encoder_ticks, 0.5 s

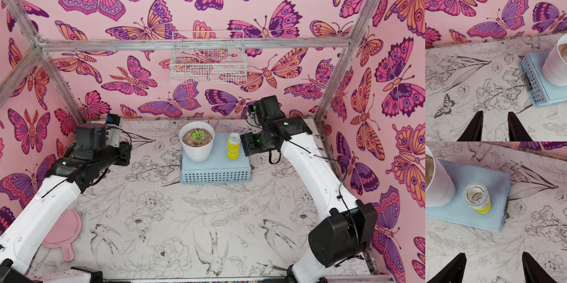R joints 17 92 96 -62 2 1, 385 -194 251, 51 12 -85, 25 -97 1, 67. L joints -13 73 67 -31 -2 -1, 379 228 258, 78 -14 -61, -18 -98 0, 30. Camera -125 -51 892, 63 -1 -77, -2 -100 0
2240,3100,3138,1347,2073,2064,67,1905,2878,2810,1694,2025,2033,30

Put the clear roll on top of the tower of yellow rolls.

2221,3056,3095,1332,2051,2048,68,1905,2878,2810,1694,2025,2033,31
